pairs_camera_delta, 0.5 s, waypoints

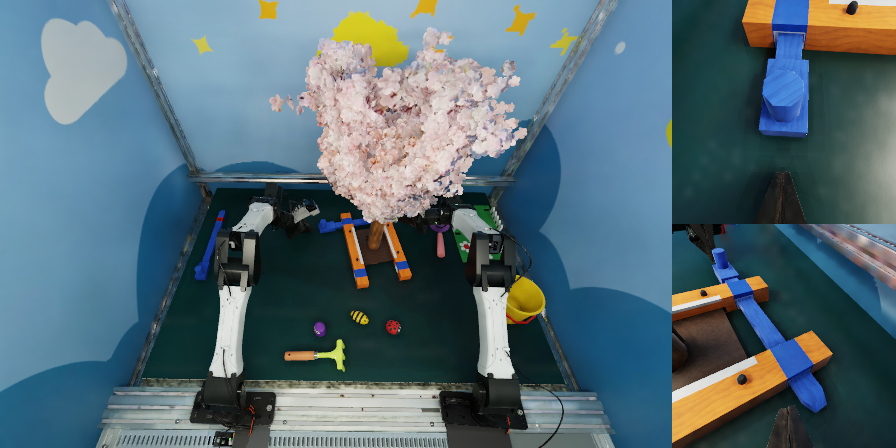R 237 -22 1096, -84 3 55, 35 -75 57, 0. L -97 19 1091, 69 27 67, 30 74 -61, 0. Camera 870, 1 -64 -77

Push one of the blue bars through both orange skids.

R: position x=-17 y=+20 z=+12 rotation rx=-2.3 ry=-1.3 rz=+0.0
